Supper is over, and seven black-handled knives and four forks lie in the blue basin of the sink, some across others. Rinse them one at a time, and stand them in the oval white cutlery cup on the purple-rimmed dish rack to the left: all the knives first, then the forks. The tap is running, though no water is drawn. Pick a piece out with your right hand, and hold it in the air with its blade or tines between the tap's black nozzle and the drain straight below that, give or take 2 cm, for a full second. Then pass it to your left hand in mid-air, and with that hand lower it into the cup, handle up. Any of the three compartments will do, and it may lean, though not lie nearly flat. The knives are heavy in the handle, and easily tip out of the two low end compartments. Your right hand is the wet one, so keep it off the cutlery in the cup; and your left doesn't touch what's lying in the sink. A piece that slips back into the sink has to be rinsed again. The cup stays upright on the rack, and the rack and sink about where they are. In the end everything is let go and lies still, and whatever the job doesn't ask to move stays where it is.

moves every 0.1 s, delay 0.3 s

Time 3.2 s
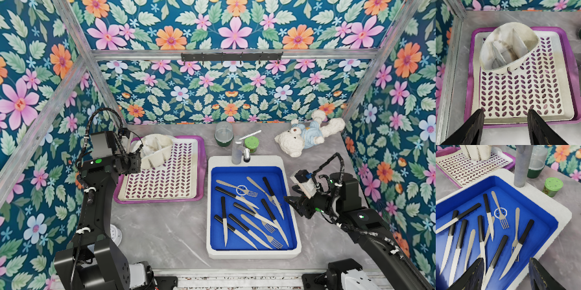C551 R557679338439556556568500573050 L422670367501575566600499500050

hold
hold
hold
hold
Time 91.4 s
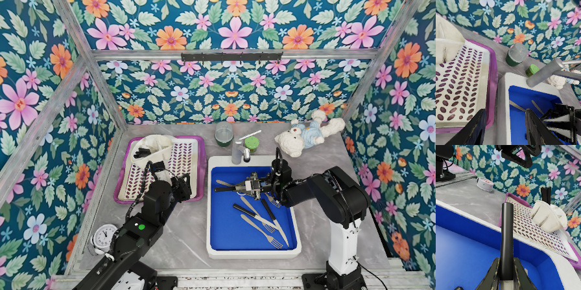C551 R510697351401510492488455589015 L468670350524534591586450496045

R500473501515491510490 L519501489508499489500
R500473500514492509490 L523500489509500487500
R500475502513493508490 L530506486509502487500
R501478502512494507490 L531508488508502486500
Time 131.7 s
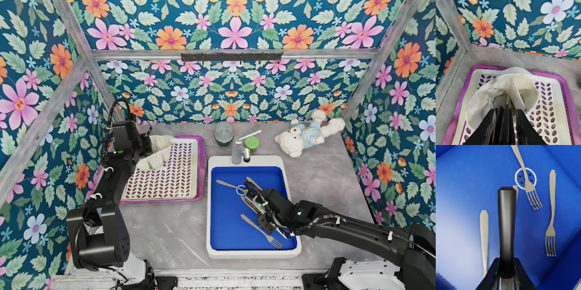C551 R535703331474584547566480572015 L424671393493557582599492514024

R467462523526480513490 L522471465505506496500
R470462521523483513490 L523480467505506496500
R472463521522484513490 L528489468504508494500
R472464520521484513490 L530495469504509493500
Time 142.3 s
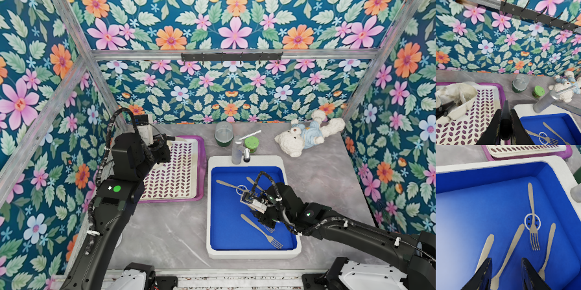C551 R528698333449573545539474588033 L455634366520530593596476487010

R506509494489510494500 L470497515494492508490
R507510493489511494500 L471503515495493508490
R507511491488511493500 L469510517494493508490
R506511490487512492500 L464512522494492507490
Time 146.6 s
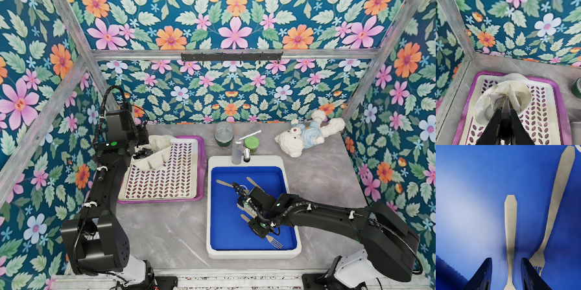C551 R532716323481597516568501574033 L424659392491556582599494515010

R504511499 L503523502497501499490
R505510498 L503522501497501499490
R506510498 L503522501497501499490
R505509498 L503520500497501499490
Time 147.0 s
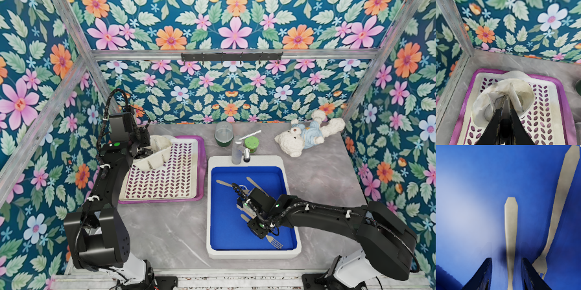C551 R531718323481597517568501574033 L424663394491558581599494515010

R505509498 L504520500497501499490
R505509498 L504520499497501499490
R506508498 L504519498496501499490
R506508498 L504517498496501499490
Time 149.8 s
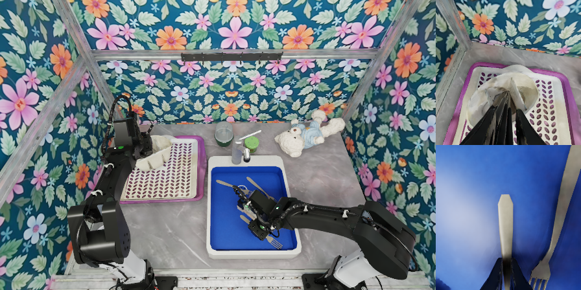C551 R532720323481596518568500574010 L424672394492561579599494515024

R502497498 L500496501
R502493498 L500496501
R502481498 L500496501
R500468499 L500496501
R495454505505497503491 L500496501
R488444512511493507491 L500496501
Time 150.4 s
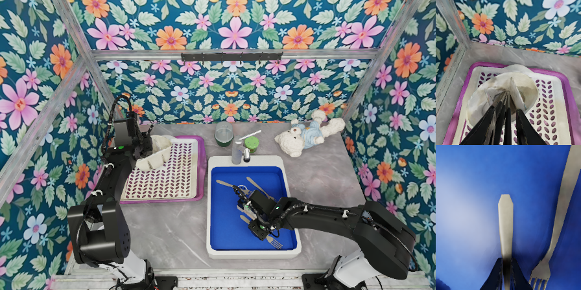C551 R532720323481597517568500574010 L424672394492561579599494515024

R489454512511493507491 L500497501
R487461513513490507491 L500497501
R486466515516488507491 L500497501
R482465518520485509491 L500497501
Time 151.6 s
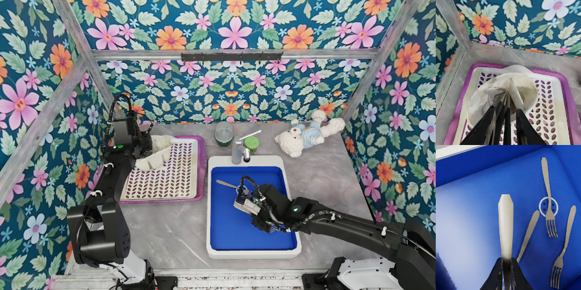C551 R526701330460584538544481588010 L424670393492561579599494515024

R476465519520487514491 L527499467503508494500
R476464519520487514491 L529507469502508493500
R478466518519487514491 L531510468502509492500
R479467518519487514491 L533503468506509491500
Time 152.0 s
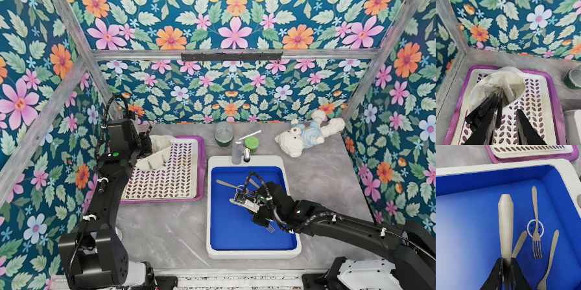C551 R522698336447572545533468589010 L430659383498555584599490509024

R478468518519486513491 L534498469508510491500
R478469518519486513491 L535499469509510491500
R481472514515489511491 L525499480507507493500
R481471513516489511491 L525502482507507493521
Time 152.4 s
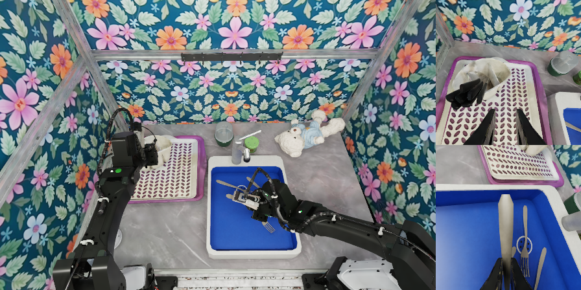C551 R519695339439563548528460588010 L439662374508554584599484501024

R481470514517488512491 L527504481507508492521
R481471516518488512491 L534508473507510491511
R485473513515490511491 L526503480506507493500
R483471512516489511491 L526501482507507493500
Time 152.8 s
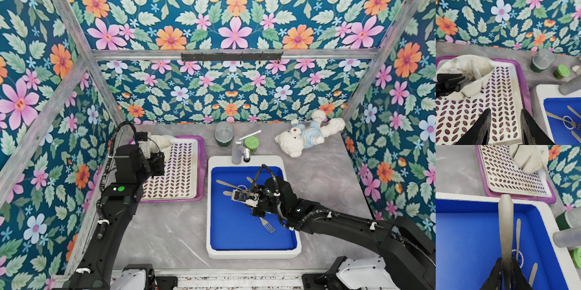C551 R516693343431554548522453585010 L447662366518547586597478492039

R483469512517488512491 L528504482508507492500
R482470515518488512491 L534510476508509491500
R485472511516490510491 L524506483506506493500
R486470509515490510491 L523503486507505493500
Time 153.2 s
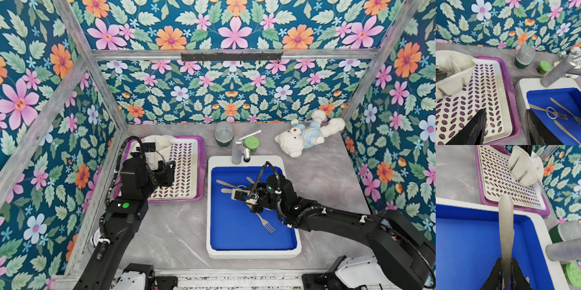C551 R513692347423545546517445582010 L458664357530539587594472480045

R486468509516490511491 L526505487508505492500
R486469511516490511491 L533512480508507491500
R488472509513492509491 L521507487507504493500
R489471507512493508491 L520503490508503492500
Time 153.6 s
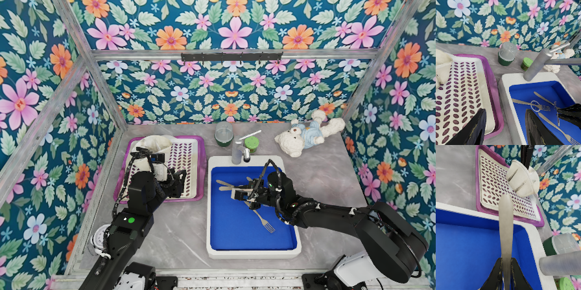C551 R512691349419538544514439578010 L467666351540533585590468470045

R489469507512494508491 L524503490509503491500
R490470508511495508491 L530508486509505491500
R491473508509496507491 L532509487509505491500
R492472508509497507491 L531505492510504490500
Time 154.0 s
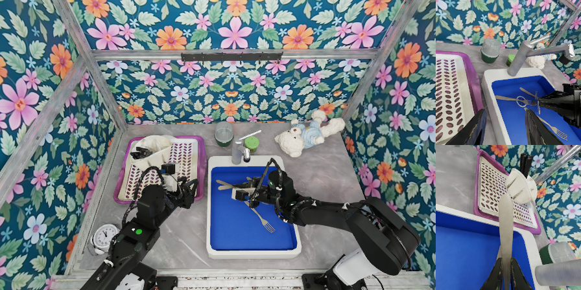C551 R510690350415533541511435575010 L477669345550526583585464460045

R492472507508498507491 L526502495510503490500
R492472507508498507491 L521501505508500492500
R492474507507498506491 L516494513508498492500
R494477506506499505491 L515489516508498492500
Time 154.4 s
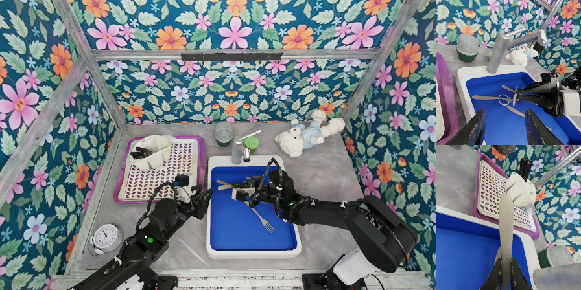C551 R510690350414531540511434574010 L491675339561518577576462448045

R496484504504499504491 L511487512507499493500
R499493502 L508482512507499493500
R500498500 L507481512507499494500
L506486512505499495500
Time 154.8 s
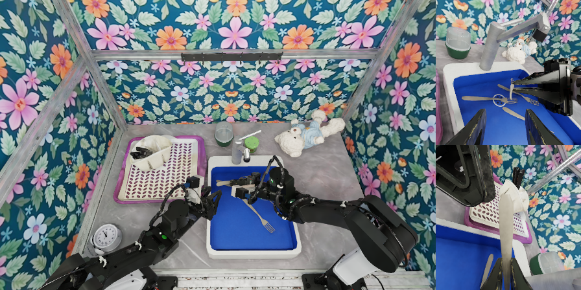C551 R508684352412525540513430571010 L496680342562517577576461448045

L504492510503499497500
L503493509503499497500
L502494507502499497500
L502495508502499497500
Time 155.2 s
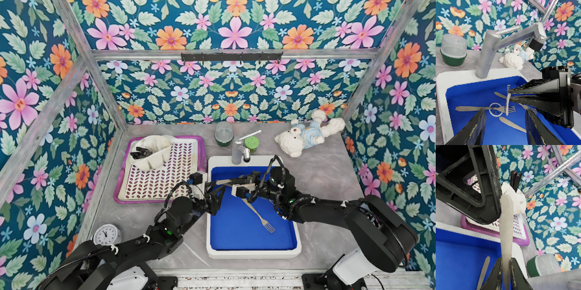C551 R508683352411523540513429570010 L499677345562512577575461446045

L502496508502499498500
L501495507502499498500
L499495505
L498495503502499498500
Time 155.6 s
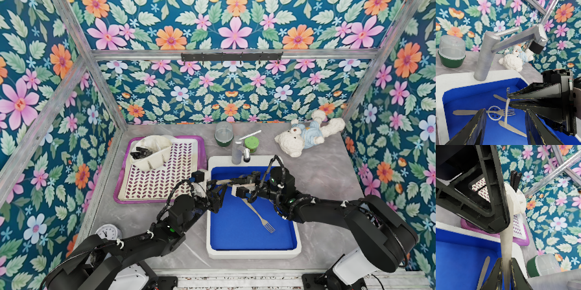C551 R508683352411523540513429570010 L501677348562511578574461446045

L498496503
L498496503
L497497503
L498498502
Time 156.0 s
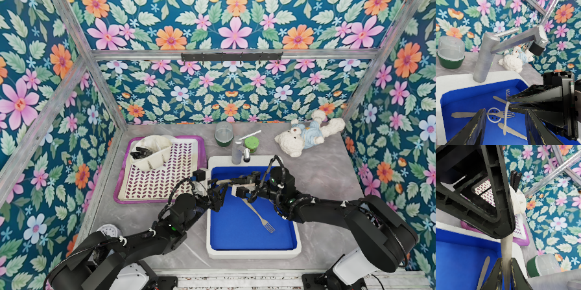C551 R508683352411523540513430570010 L501677348562511578574461446045

L498498502
hold
hold
hold
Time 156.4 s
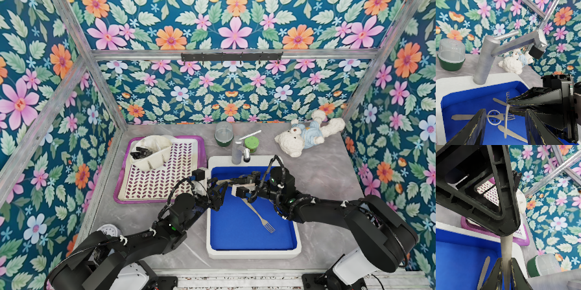C551 R508683352411523540513430570010 L501676349562509578574460446045

L500502500
hold
hold
hold
hold
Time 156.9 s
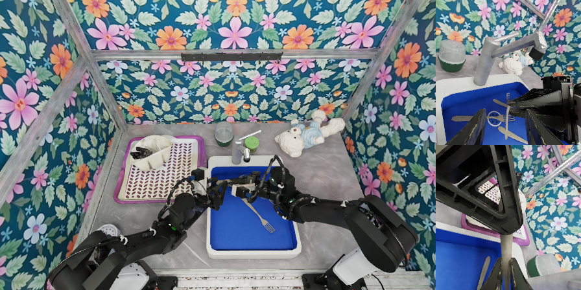C551 R508683352411523540513430570010 L501676349562509578574460446045

L500501499500500500460
L499501499500500500460
L500501499500500500476
hold
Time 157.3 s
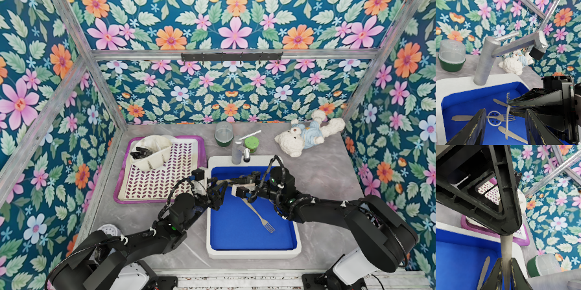C551 R508683352411523540513430570010 L501676349562509578574460446035

hold
hold
L499502500
L499501500
L499501500
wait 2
L499502500
L498501500
L498501500
L499501500
hold
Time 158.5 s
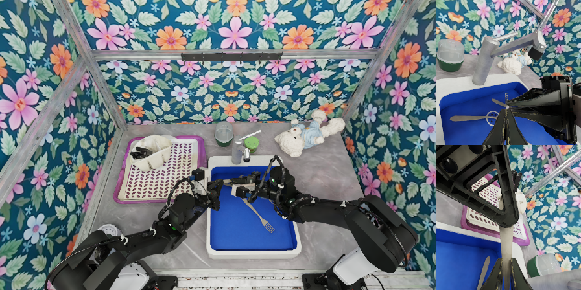C551 R508683352411523540513430570010 L501676349562508578573460446002

hold
L498501501
L498502501
hold
R500500500500500499529
R500500500500500499529
R500500500500500500521
R500497501 L503498499
R499497500 L504497498500503499498
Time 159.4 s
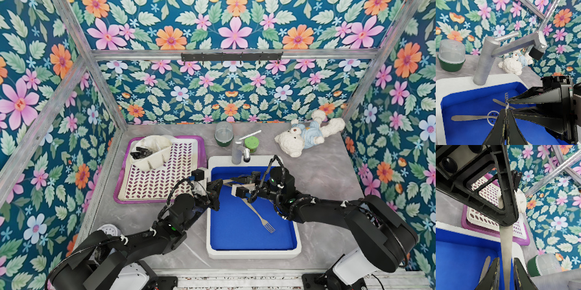C551 R508684352411524540513430570027 L500676349561509579575460447002

R499496500 L504497498500503499498
R505495498 L504497499
R511494495 L504497499
R523494489499502500500 L498492498
R534500481494504498500 L492488497
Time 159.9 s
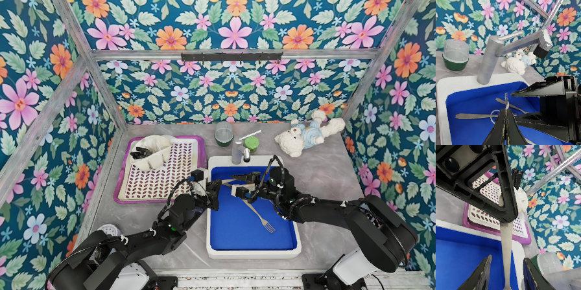C551 R508684352412524540513430571037 L500677349560509579575461447002

R531511480488507496500 L481479498499498499498
R524518484483510495500 L473472499498496500498
R516526489482510495500 L475476500496496501498
R515532492480512494500 L476477506493492502498
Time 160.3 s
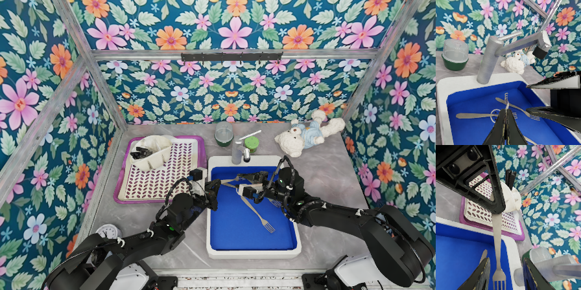C551 R515679350413522544517429569037 L498675349561509579575460447002

R512533492480512494500 L478482510489489504498
R511529492481512494500 L476484513487487504498
R511527492481514495500 L472481516487483504498
R511526493481515495500 L469481518486480504498
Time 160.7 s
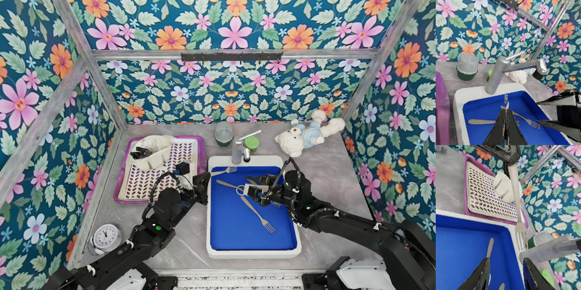C551 R520680348418530549523438575037 L490664350556508583578460452002

R509523494483513495500 L473486516487482504498
R510523496482514495500 L471486518487480504498
R509520497482515495500 L470488520485479504498
R507514497485513497500 L474491517487481504498
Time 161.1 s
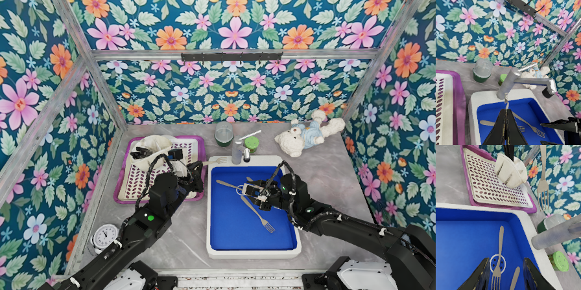C551 R522686346426541553530449581037 L483654355543517589585459466002

R507514497485514497500 L472486517488480503498
R509517496483515496500 L470486517487478504498
R507515496485513496500 L473488516489481503498
R507516496484514496500 L471486517489479504498
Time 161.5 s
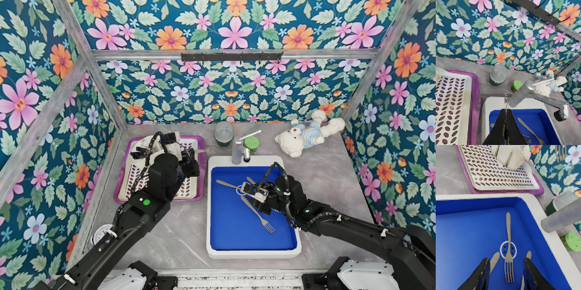C551 R524691345435552555538460584037 L477646361527527592590459485002

R508521496482515495500 L467488517488478504498
R508521495484513495500 L472490515489481504498
R508522495483514495500 L469490516489479504498
R509522493482515494500 L467492516487478504498
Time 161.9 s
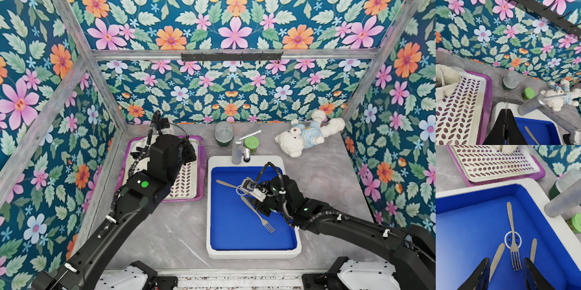C551 R525693345443561555548470583037 L470639367511536593592461504002

R507518494485513495500 L471493515489480504498
R508519494484513495500 L469497517489480504498
R510521493483514495500 L466502517487479505498
R508520493484512495500 L469501517489481504498
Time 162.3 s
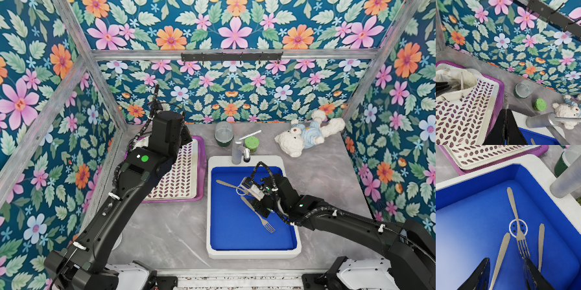C551 R527697344452571552558481579037 L463632375493544590590465524002

R508519493485512495500 L468508519489481505498
R509519492484512494500 L468515518489481505498
R508518492485512494500 L467515522489481505498
R507515493488509495500 L475514514492485504498
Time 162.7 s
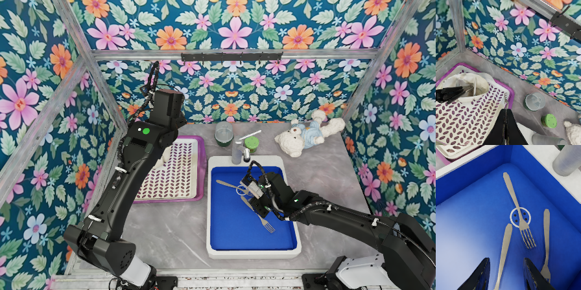C551 R528701344460579547567490574037 L456629383478551583586469541002

R507514492490508496500 L479516509493488504498
R506513492491506496500 L482515505494490504498
R505513494491506496500 L482511509496490503498
R504512495492505496500 L483511511496490503498
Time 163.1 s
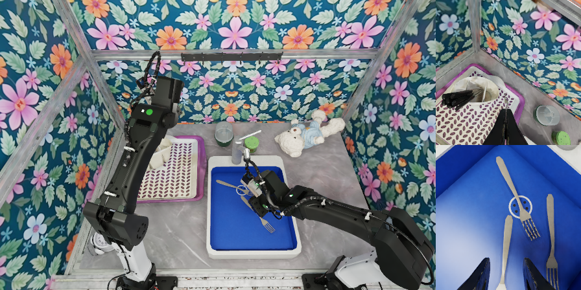C551 R530703343467585542574496567037 L449633391466556575580476555002

R504511495493504496500 L485512509496491503498
R504510495494504497500 L487510506497492503498
R504509495495503497500 L489508502497493503498
R504508496495502497500 L489507502497494503498
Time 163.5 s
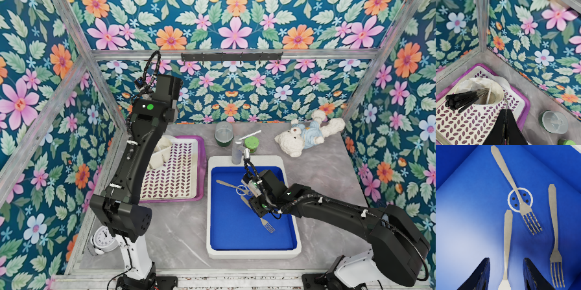C551 R530705342470588538578499563037 L445636395460559571576478561002

R503508496495502497500 L489506503498494503498
R503508496495502497500 L489508504497494503498
R503509496495502497500 L489509504497494503498
R503508496496501497500 L491508503498494503498
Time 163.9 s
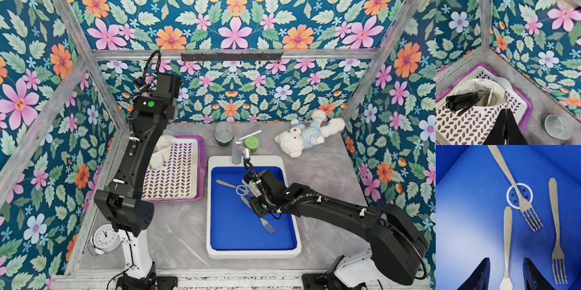C551 R531706342472589537579500561037 L443637396459560569575479563002

R502505498497501498500 L492507500498495503498
R501502499 L493505499498495503498
L494505499498495503498
L494505499498495503498
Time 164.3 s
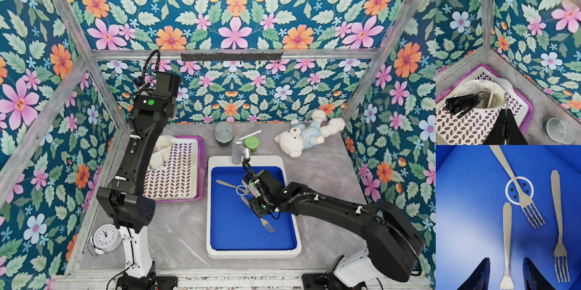C551 R532708341474591534580500560037 L442638398457560568574480564002

L494505499498496503498
L495505499498497503498
L497502499
L498501499
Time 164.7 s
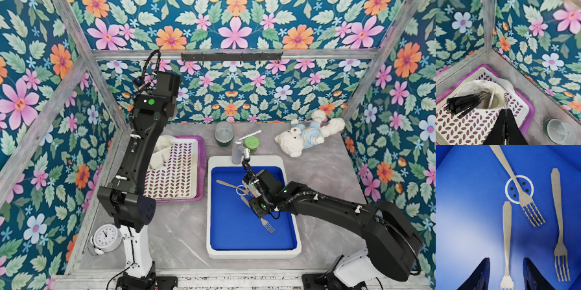C551 R532708341475591533580500560037 L441638398456560567573481566002

hold
hold
hold
hold
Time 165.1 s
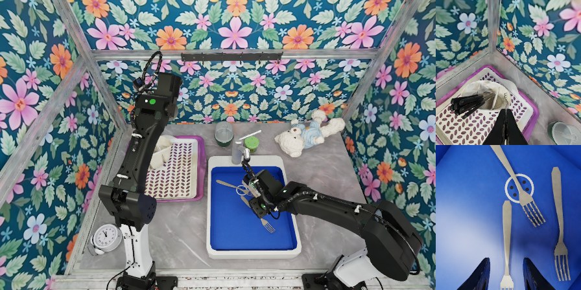C551 R532708341475591533580500560037 L440639398453560565572484568002

R500502500 L500506502499501498498
R501504499 L498512504498501497498
R501509499 L494526508495502494498
R502513498 L492539512493503492498
R502514498 L494538512493504491498
R503518496 L497539515494505490498
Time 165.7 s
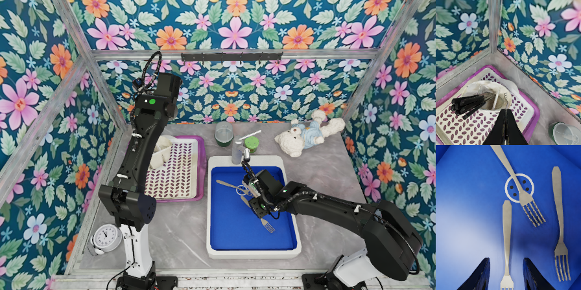C551 R532708341475591533580500560037 L439640398452561564571484568002

R503520496 L499540517494506490498
R503521496 L499542517493506490498
R503520497 L498545517493506490498
R501517498 L500542515493507491498
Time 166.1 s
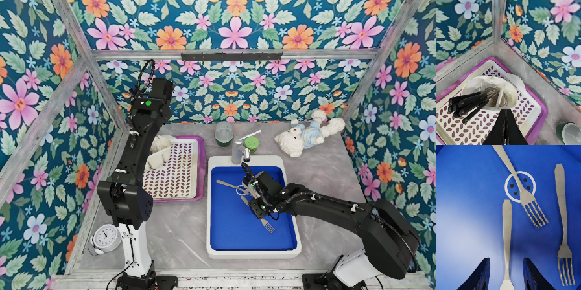C551 R532711341475591533580500560037 L435651400456569558570485570002

R501514499 L501536513494507492498
R501512498 L503526512497506493498
R502511498 L504522510498506494498
R502510497 L505520508498505495498
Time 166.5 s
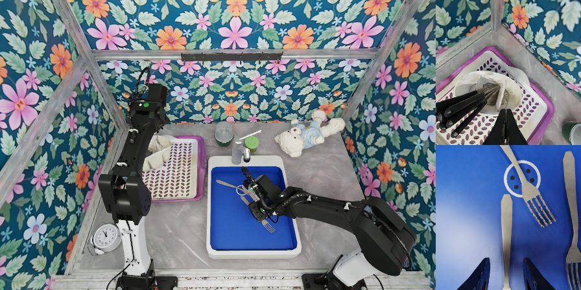C551 R532716340476591532580500559037 L432664403463577553570485570002

R502510497 L504519507498505496498
R503510497 L504518507498504496498
R503510496 L503518506498504497498
R504509496 L503516506499504497498
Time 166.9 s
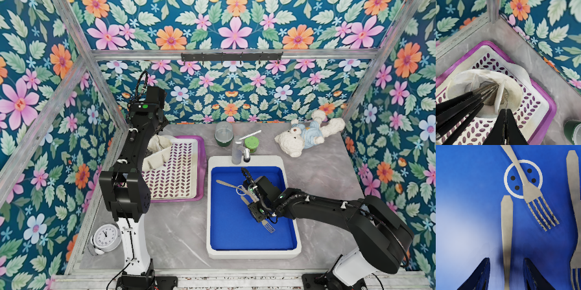C551 R532717341475591533580500559037 L431669405467579551570484569002

R504509496 L504516505499504497498
R504509496 L504516504499503498498
R503509496 L504512504500503498498
R504508495 L504509504500503498498
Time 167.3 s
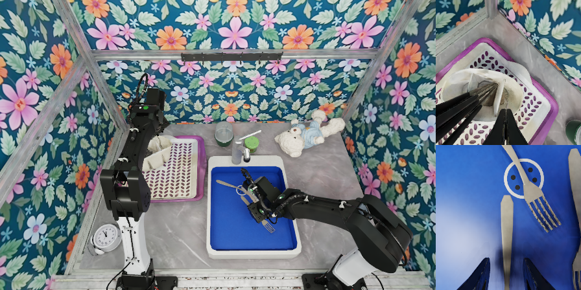C551 R532718341475591533580501559037 L431673406469581550571484569002

R504507496 L504507504500503498498
R504507496 L504505503500503498498
R504507496 L504505503500503498498
R503505496 L504505503500503498498
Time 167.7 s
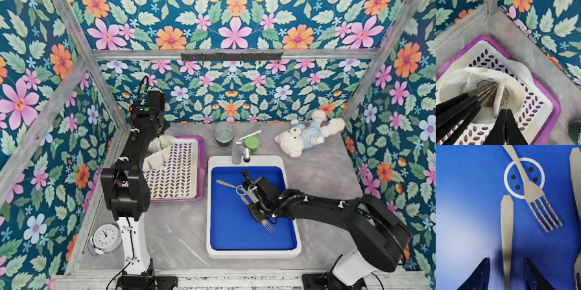C551 R532719341475591533580501559037 L431675406469581550571484569002

R501503498 L503505502
L502504501
R501501499 L501502501
R501501498
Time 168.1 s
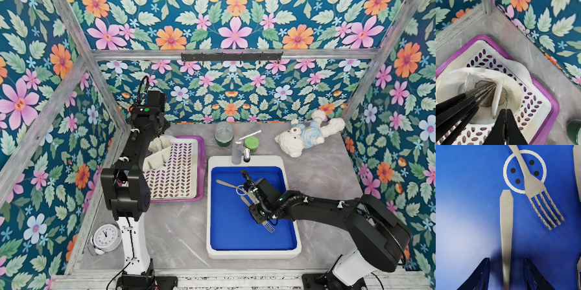C551 R532720340475591533580500559037 L432675407471581551571483568002

R501501498
R501502498
R501501498
R501501498
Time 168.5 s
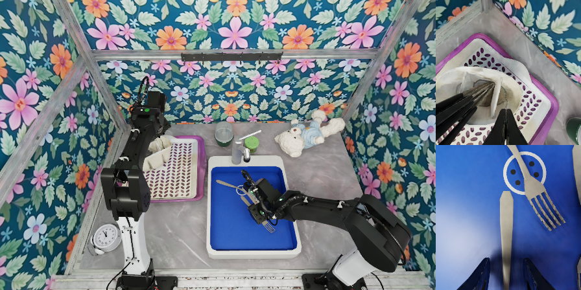C551 R532720340475591533580500559037 L432676407472581551572483567002

R501501498
R501501498
R501501498
R501501498500500500463 L499499500500500500515
R501501498500500500463 L499499500500500500515
R502501499500500499485 L499499500500500500511
R502501499499500499491
R502501498499500499491
R501501498499500499491
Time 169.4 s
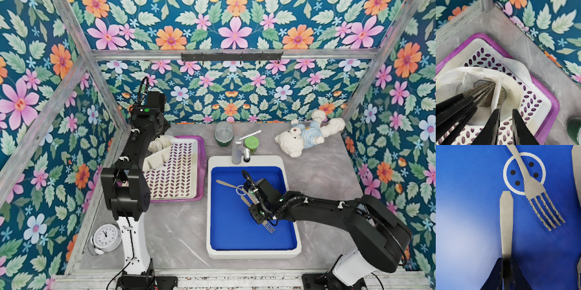C551 R532720340474590534581500559009 L432677407472581551572483567016

R501497498
R501492499
R500478499
R499464501501499500491
R493451505507494503491
R485443511514490507491
R479445515520485510491
